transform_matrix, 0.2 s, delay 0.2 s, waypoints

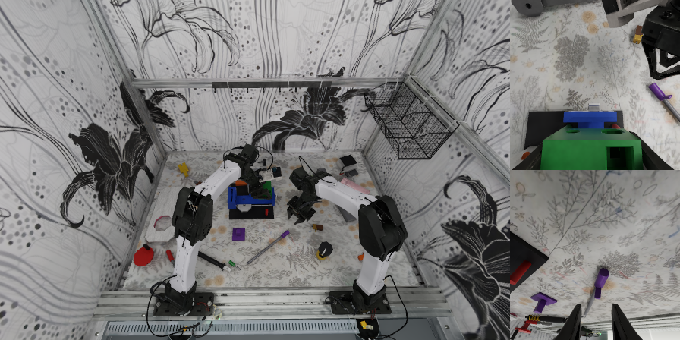R 283 -99 82, -13 28 -95, -68 -73 -12, 32. L 393 4 138, 0 -62 -79, -100 0 0, 66. Camera -129 58 895, 64 0 -77, -1 -100 -1
right matrix: 0.726 -0.676 -0.125 0.283 -0.628 -0.726 0.279 -0.099 -0.280 -0.124 -0.952 0.082; gripper: 0.032
left matrix: 0.002 -1.000 0.000 0.393 -0.786 -0.002 -0.618 0.004 0.618 0.001 -0.786 0.138; gripper: 0.066

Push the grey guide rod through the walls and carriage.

right matrix: 0.578 -0.789 -0.209 0.273 -0.734 -0.615 0.288 -0.099 -0.356 -0.013 -0.934 0.070
left matrix: 0.003 -1.000 -0.004 0.393 -0.786 0.000 -0.618 0.003 0.618 0.005 -0.786 0.137; gripper: 0.025
